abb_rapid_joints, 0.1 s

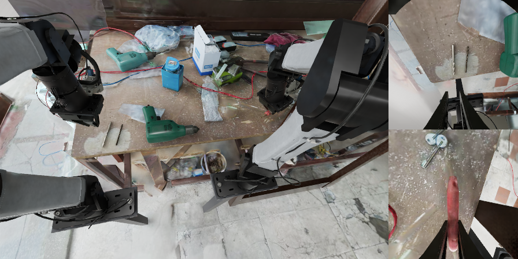R joints -25 87 52 -45 22 44, 224 -397 55, -3 -40 -92, -94 -29 16, 18. L joints -2 77 58 -71 0 10, 212 215 105, -1 1 -100, -21 -98 -1, 22. Camera -95 15 525, 50 -18 -85, -19 -98 9
T_ROB_R: MoveAbsJ [-25.5,87.4,51.6,-45.3,21.9,43.7], vmax, fine, tool0;
T_ROB_R: g_MoveTo 18.1;
T_ROB_L: MoveAbsJ [-1.7,77.5,58.3,-71.2,-0.3,10.3], vmax, fine, tool0;
T_ROB_L: g_MoveTo 22.0;

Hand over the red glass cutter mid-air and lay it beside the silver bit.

T_ROB_R: MoveAbsJ [-19.9,80.7,51.3,-47.8,15.9,45.8], vmax, fine, tool0;
T_ROB_R: g_MoveTo 0.0;
T_ROB_L: g_MoveTo 22.8;
